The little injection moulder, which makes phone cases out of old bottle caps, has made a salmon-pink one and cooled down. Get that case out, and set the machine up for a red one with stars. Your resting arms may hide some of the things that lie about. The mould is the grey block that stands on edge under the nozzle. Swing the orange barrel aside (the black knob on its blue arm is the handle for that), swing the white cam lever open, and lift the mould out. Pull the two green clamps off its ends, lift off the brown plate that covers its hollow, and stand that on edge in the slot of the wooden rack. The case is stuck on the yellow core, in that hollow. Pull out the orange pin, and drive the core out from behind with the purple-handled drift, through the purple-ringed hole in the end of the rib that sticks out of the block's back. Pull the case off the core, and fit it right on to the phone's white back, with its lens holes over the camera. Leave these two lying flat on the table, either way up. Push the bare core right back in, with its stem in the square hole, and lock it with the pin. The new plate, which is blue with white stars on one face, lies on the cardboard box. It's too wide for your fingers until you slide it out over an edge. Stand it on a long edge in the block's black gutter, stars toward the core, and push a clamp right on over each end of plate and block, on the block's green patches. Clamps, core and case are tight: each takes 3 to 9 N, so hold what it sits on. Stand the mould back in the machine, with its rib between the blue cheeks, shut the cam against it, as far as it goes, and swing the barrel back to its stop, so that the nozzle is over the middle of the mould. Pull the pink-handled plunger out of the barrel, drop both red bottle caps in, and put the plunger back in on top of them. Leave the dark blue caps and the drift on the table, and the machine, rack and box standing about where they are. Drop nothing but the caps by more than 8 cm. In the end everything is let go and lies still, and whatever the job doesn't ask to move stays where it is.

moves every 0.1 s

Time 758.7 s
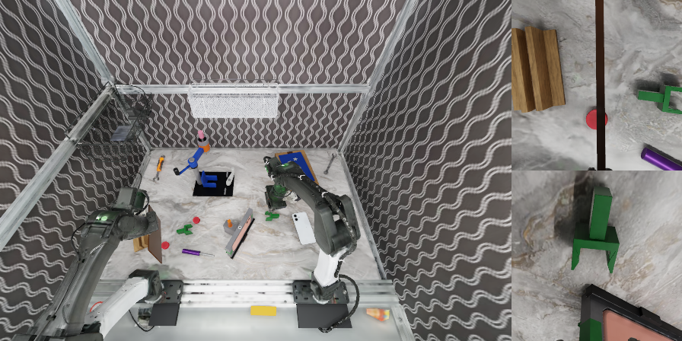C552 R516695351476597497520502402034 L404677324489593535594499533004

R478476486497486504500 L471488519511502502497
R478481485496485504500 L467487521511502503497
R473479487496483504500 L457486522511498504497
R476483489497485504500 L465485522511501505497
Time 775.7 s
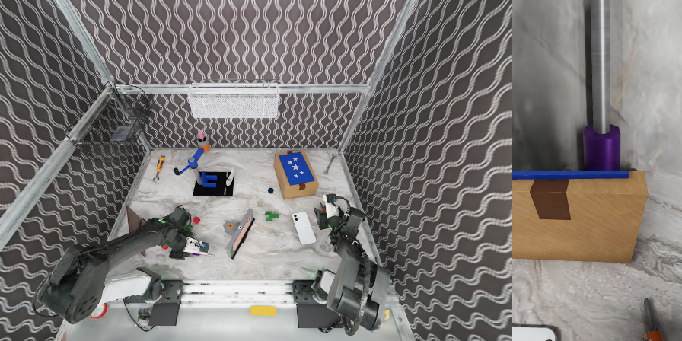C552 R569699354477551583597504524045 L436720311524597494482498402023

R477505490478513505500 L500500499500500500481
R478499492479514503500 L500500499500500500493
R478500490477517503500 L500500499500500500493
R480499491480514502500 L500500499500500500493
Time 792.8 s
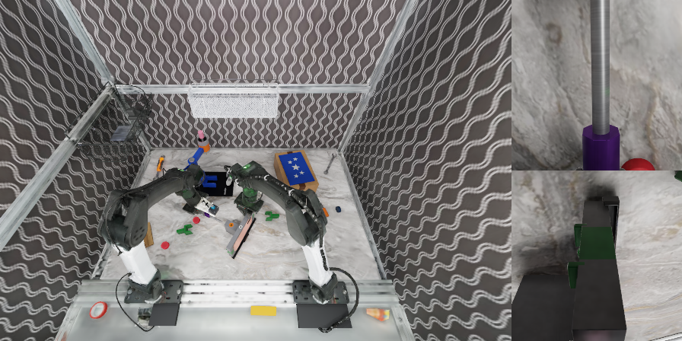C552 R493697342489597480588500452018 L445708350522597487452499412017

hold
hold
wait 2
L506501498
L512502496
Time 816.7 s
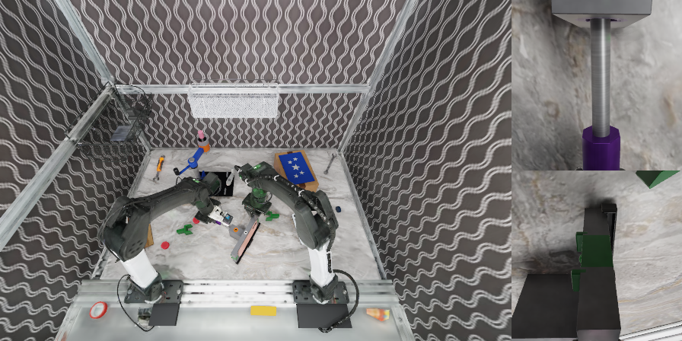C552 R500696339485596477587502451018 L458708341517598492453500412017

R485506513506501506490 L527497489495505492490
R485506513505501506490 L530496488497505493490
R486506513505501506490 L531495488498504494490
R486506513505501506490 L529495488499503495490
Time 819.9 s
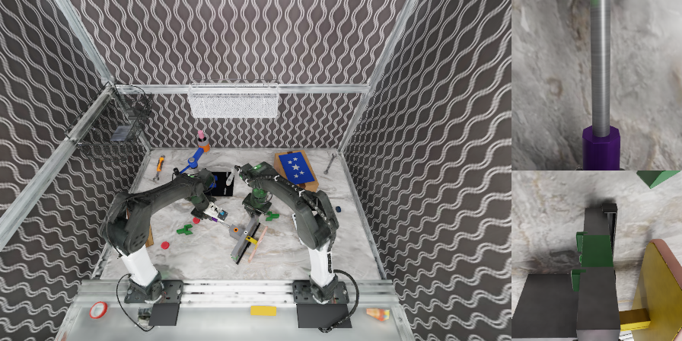C552 R500696339484596477587503451018 L454709345520597489451500413017

L489498504503501505490
L490498504503501505490
L493497502502500504490
L495497501
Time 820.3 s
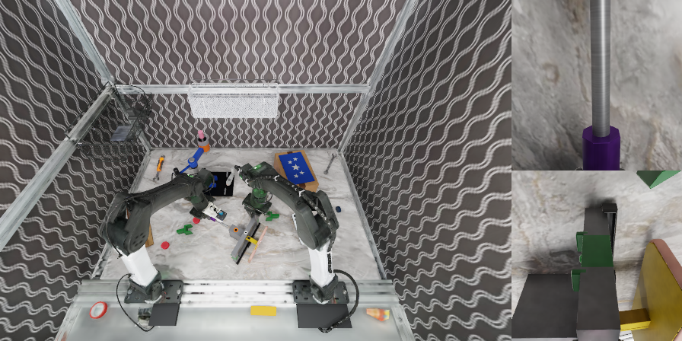C552 R500696339484596477587503451018 L452710346516598490450499413017

L498496500
L499496500
L500497500
hold
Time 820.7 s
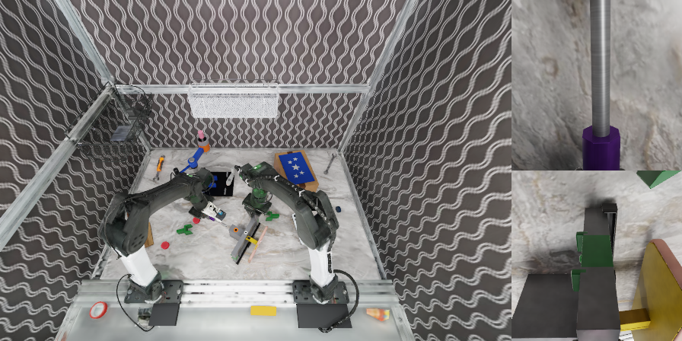C552 R500696339484596477587503451018 L451709346515599491450500413017

hold
hold
R501501500500501500519 L498504514501493499490
R501501500500501500519 L495507529501486499490
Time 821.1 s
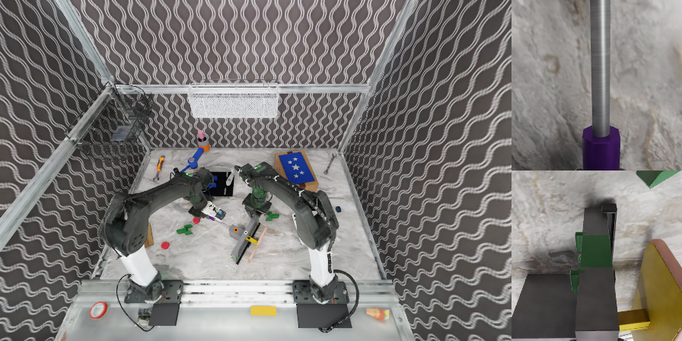C552 R500697339485596476587502451028 L450708348515599492452501412017

R500501500500501500515 L495509534501484499490
R497482503 L495517538500482499490
R497466504503500502500 L494522537499480499490
R497461505503500503500 L495520532499482499490
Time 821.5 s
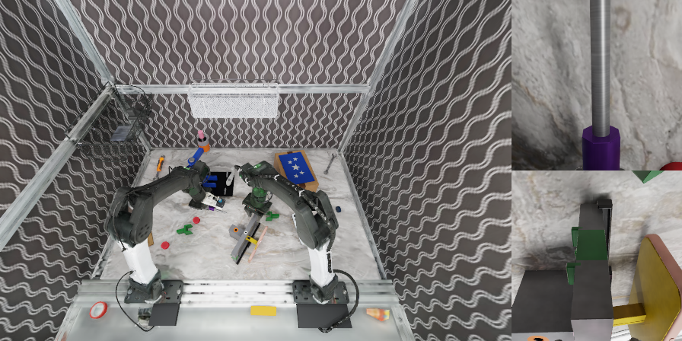C552 R500695339485596476587501451036 L448709358517598497466503406017

R504458496503500504500 L495521528499485499490
R512459485502500504500 L497522521499489500490
R513462483503500504500 L498521515498492500490
R518474478505500506500 L499525508498494500490
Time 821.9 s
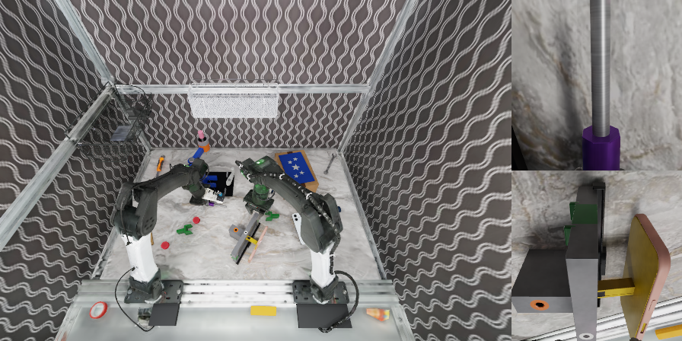C552 R502686337484596478587504452036 L446713365518598498478502402017

R522491473506500508500 L500527504498496500490
R521502475505500508500 L501527502498498500490
R511511487507501509500 L500525499497498501490
R502519497509500510500 L500522497497498501490
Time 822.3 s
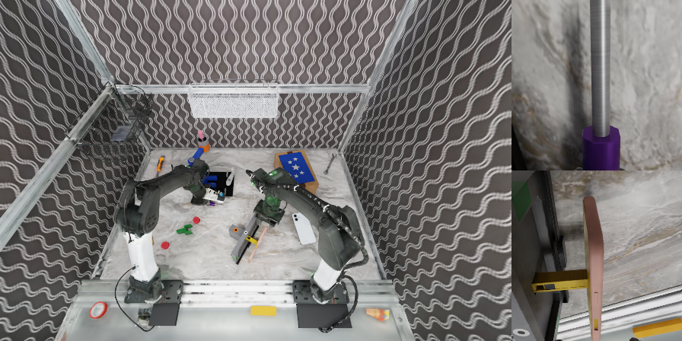C552 R510690326483596477587504451036 L447716367518598499479503402017

R501528498508500509500 L500518496497498501490
R498517503508500508500 L500517496497498501490
R493502509509501509500 L499517496497499501490
R489490513509501509500 L499517495497499501524
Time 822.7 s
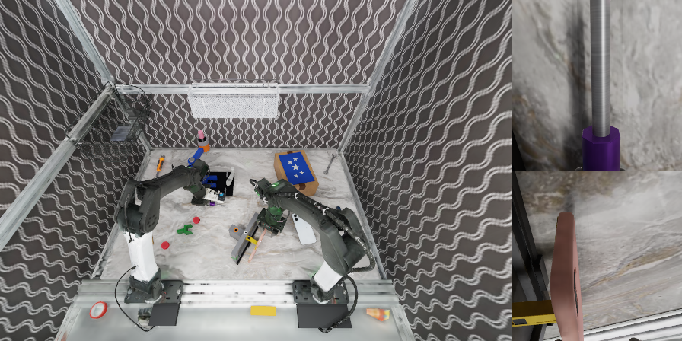C552 R512698324481596479587506452036 L447717367518598499480503402019

R491488510507501508500 L499515495497499501524
R494489507505501506500 L500509497498499500518
R495489506505501505500 L501504500
R496490504504500505500
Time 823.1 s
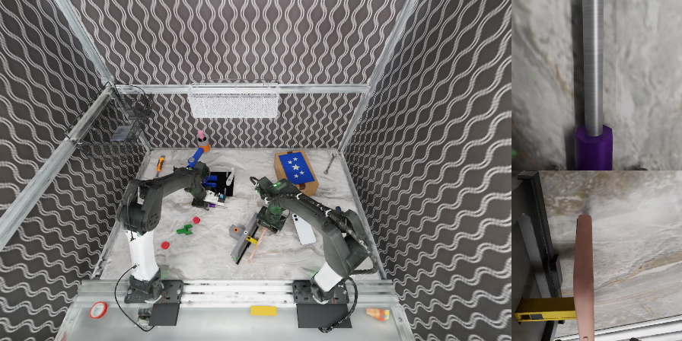C552 R511697326477596483587512452036 L446720366517598497481501402039

R497493503503500503500
R498497502 L502486499500501499500
L504471499500502498500
L505457498500503497500
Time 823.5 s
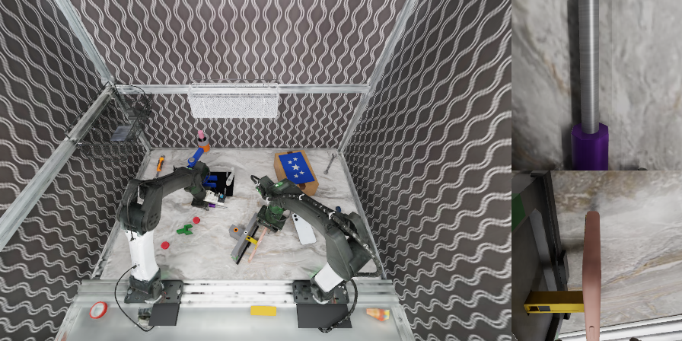C552 R511695326476596484587514452036 L446719366517598496481499402039

L506455499502503496500
L512458489500505493500
L518465478497506490500
L527470469494509484500
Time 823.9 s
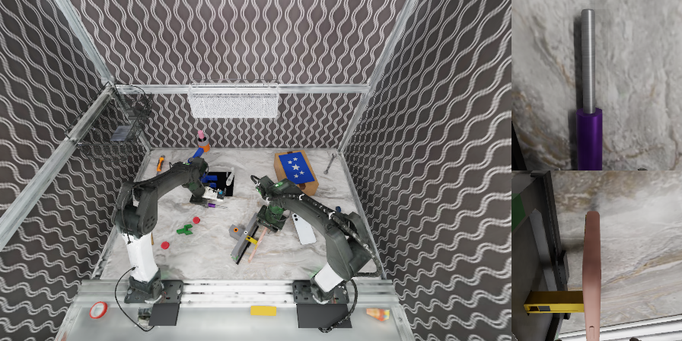C552 R511695326475596484587514452036 L448711364521598495480499402039

L534472464493511480500
L529477469495510482500
L531477467494511481520
L533476465494512479520
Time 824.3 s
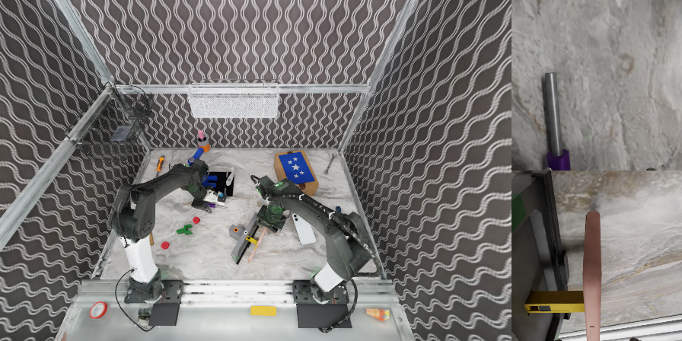C552 R510695326475596484587514452036 L454708356533593486473495404053

L528477471496510482511
L531475467495511480500
L534473465495511478500
L528476471496510481500
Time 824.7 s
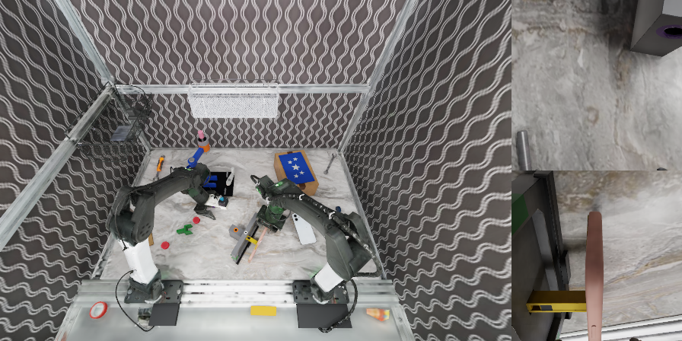C552 R510695326475596484586515452036 L460706349543588479467494406059

L529475470496510480500
L528475473497509480500
L527476472496509480500
L523477479498507484500
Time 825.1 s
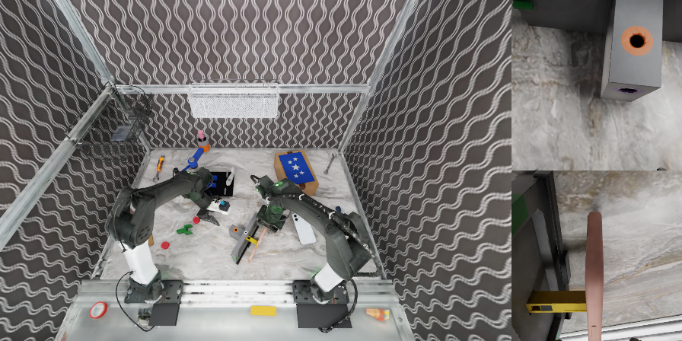C552 R510695326475596484586514452036 L467703340553579470459493409059

L520477483499506485500
L518478484499506486500
L517479483499506486500
L516479484499506487500
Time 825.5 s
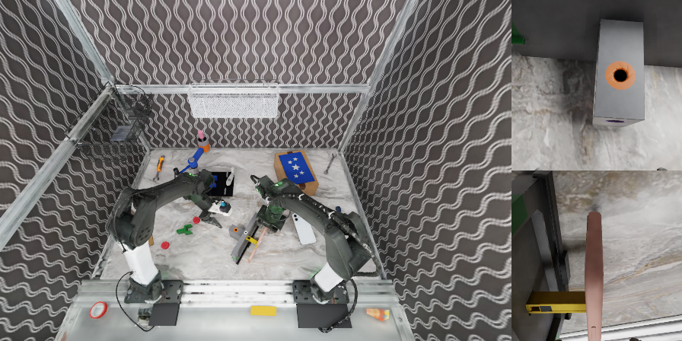C552 R510695326475596484587514452036 L470702337558574466456493411059

L515480485500505488500
L515480486500505488500
L514480486500505488500
L514480487500504488500
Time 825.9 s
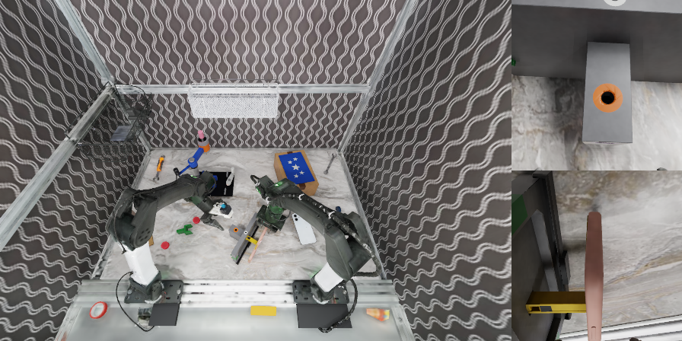C552 R510695326475596484587514452036 L472701335560571463453493412059

L512481489500504490500
L510482491501503491500
L509482493501503492500
L507482494501503492500
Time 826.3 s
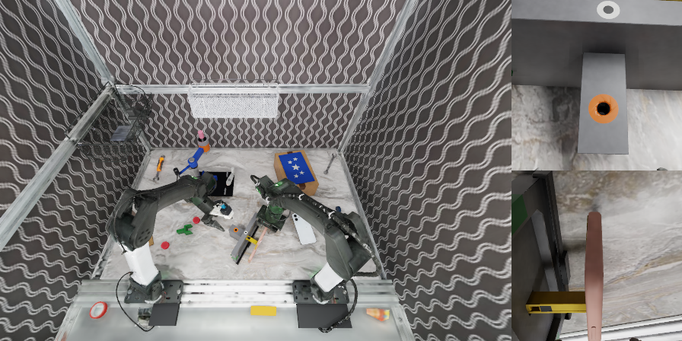C552 R510695326475596484587514452036 L473701333561569462452494412059

L507482494501503493500
L507483494501502493500
L506485495501502494500
L504489496500501496500
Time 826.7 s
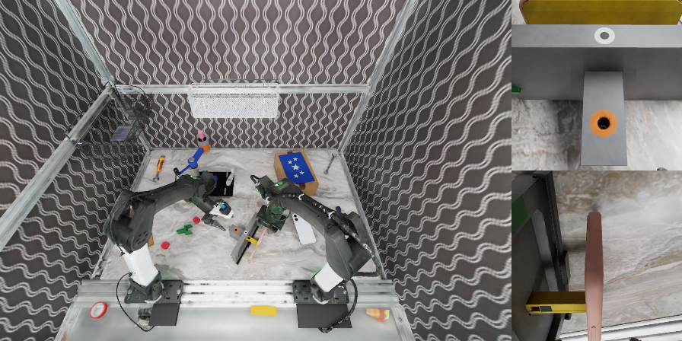C552 R510695326475596484587514452036 L475698333564567462451498413059

L501495497
L500499498
hold
hold
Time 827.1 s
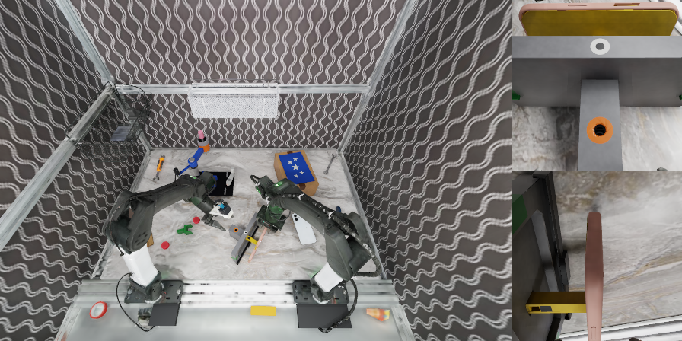C552 R510695326475596484587514452036 L475696332565565461450498413059

hold
R497510499499499500500 L502510499499500501500
R495520499498498499500 L505519498497499502500
R496523502499499499500 L507523497497499502500
R498523502500500500500 L508526497497499502500
R500521499 L509523500500499501500
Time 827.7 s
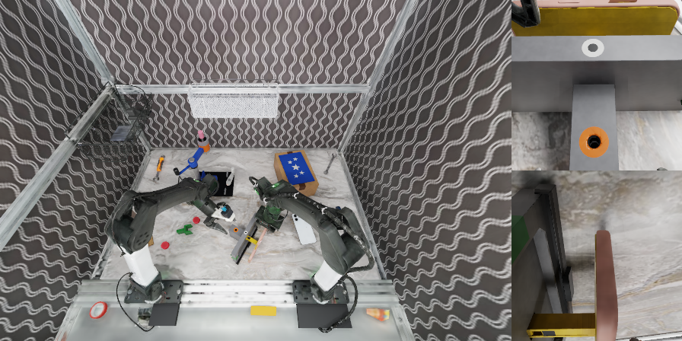C552 R509700328476596484587514452036 L477699330564565460449497414059

R500522498 L509519502502499499500
R501517497 L509519501
R501512497 L509521500501499500500
R501507497 L507517501
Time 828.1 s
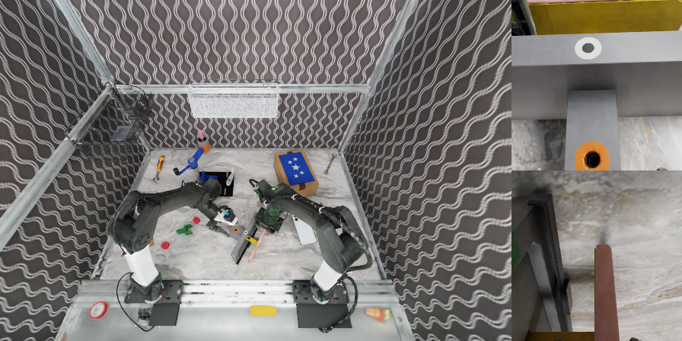C552 R509704328475596485586515452036 L480703328565565461448500415059

R502506496 L504514503
R503506494 L501512504
R503506494 L500512503498498502500
R503505494498500498470 L499512503497498502500
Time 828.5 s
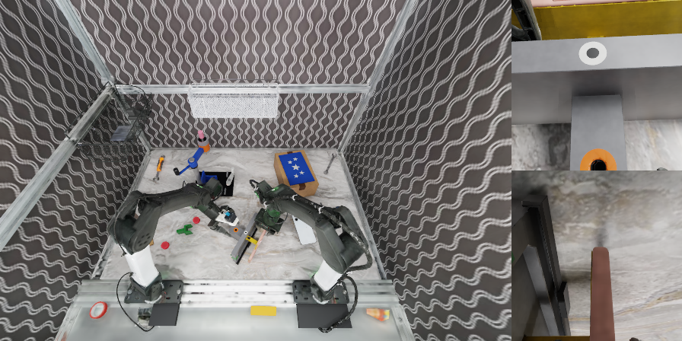C552 R509705328475596484587515452028 L481704329565565461448501415059

R501502497499500499470 L499512502497498502500
R501501498499500499486 L499510502498498502500
R500501498 L500505502
R500501498 L500501502
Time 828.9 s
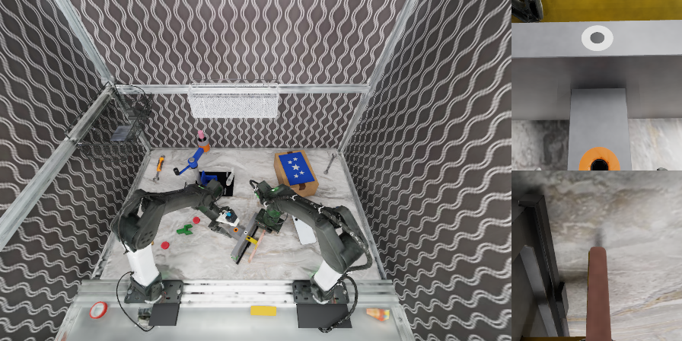C552 R509705328475596484587514452010 L481706329565565461449499414059

hold
L499501501500500501465
L499501500500500501465
L499501500500501500481
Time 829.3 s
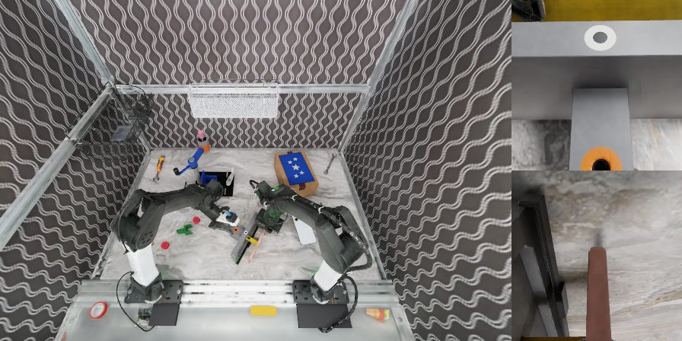C552 R509705328475596484587514452010 L481706329565565461450498414030

L499501500500501500494
L499501500501501500494
L500501500500501500494
R502496499497500494500 L500501500500501500504
R504490498494500488500
R514493492494500489500
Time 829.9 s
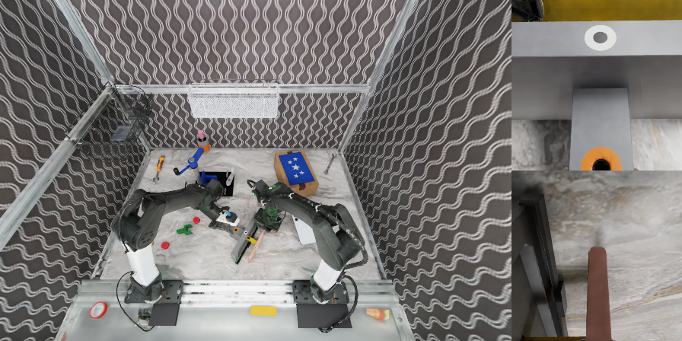C552 R509705328479596482587510452010 L481706329565565461449498414030

R525497486495501493500
R535499480497502496500
R542499474496501495500
R535498479497500495491
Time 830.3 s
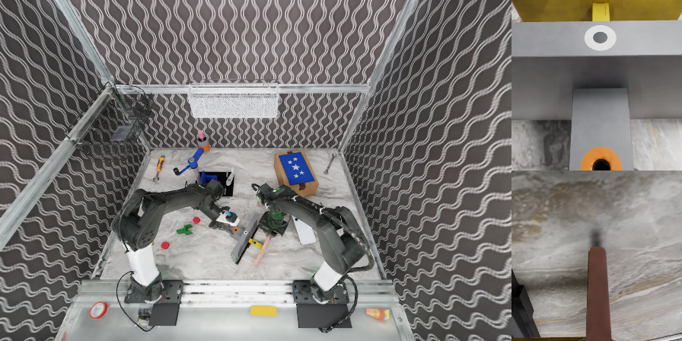C552 R517706322485596478587502450010 L481706329565565460449498414030

R519493491
R506489500
R504490501502499502491
R504490501
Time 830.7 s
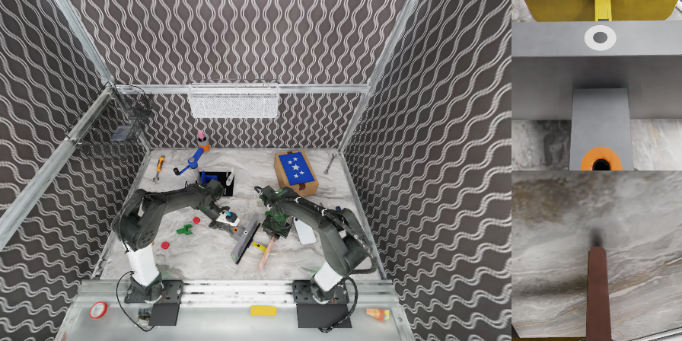C552 R519707321487596477587500451010 L481706329565565460449498414030

R504490501
R503491501
R502494500
R502482500 L500500500501500501530
